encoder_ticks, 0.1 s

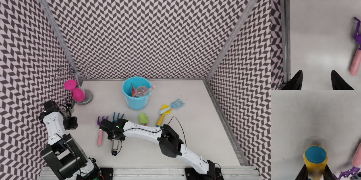R joints 70 145 129 -58 8 -110, 211 207 28, 20 21 -96, 1 98 21, 26. L joints 39 81 65 -60 8 33, 239 464 129, 25 2 -97, 9 -100 0, 51. Camera -106 69 884, 64 1 -77, 0 -100 -1
2839,3696,3515,1384,2136,799,26,2495,2974,2783,1361,2144,2422,51

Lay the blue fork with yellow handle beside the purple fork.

2840,3700,3508,1412,2129,796,0,2495,2975,2783,1361,2144,2422,51
